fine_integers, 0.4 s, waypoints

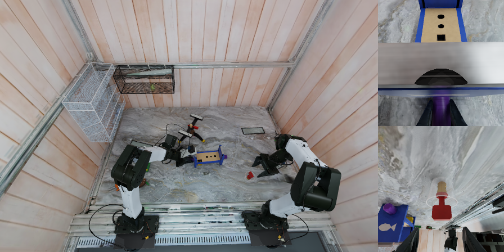R 209 -295 97, -9 49 -87, -98 -19 0, 53. L 316 41 28, 6 -78 -62, -100 -8 1, 20. Camera -117 59 880, 63 -1 -78, -2 -100 0
20868,-29512,9737,-21292,17465,5614,5327,31617,4091,2757,17580,-16233,8422,1977

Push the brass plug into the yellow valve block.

20313,-27785,6671,-21781,16907,5913,5424,31634,4059,2757,17556,-16230,8438,644
